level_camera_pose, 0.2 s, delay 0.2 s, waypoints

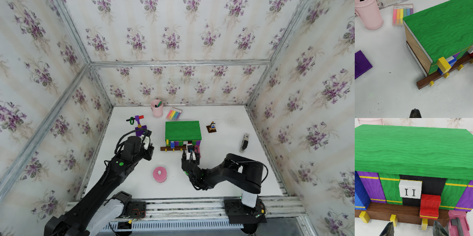R 66 808 413, -13 27 95, 99 -1 14, 45. L -143 706 394, 33 59 74, 91 0 -41, 0. Camera 884, 0 77 64, 100 0 0
R516702353487527595599499514045 L464676349533559574591500459000

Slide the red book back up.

R522704352495537593600497506046 L464677348533559574591501459000
